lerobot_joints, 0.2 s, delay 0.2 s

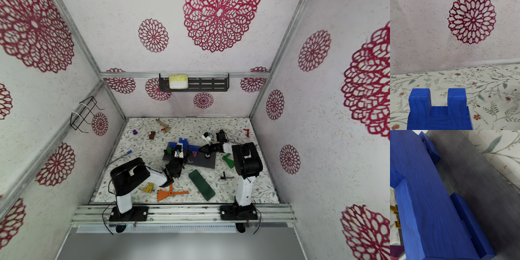R joints 10 113 60 -6 -55 -7, 377 -101 64, 16 85 -50, 63 -48 -62, 0. L joints -55 109 40 71 -46 0, 348 11 159, 98 -19 -1, -19 -98 -1, 61. Camera -118 -61 887, 64 -1 -77, -1 -100 0
{"right_j1.pos": 9.5, "right_j2.pos": 112.5, "right_j3.pos": 59.6, "right_j4.pos": -5.6, "right_j5.pos": -54.9, "right_j6.pos": -7.3, "right_grip.pos": 0, "left_j1.pos": -54.7, "left_j2.pos": 108.9, "left_j3.pos": 39.6, "left_j4.pos": 70.8, "left_j5.pos": -45.5, "left_j6.pos": 0.2, "left_grip.pos": 71}

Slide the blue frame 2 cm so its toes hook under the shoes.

{"right_j1.pos": 11.2, "right_j2.pos": 112.9, "right_j3.pos": 60.5, "right_j4.pos": -3.3, "right_j5.pos": -55.7, "right_j6.pos": -6.0, "right_grip.pos": 0, "left_j1.pos": -54.7, "left_j2.pos": 108.9, "left_j3.pos": 39.6, "left_j4.pos": 70.8, "left_j5.pos": -45.5, "left_j6.pos": 0.2, "left_grip.pos": 69}
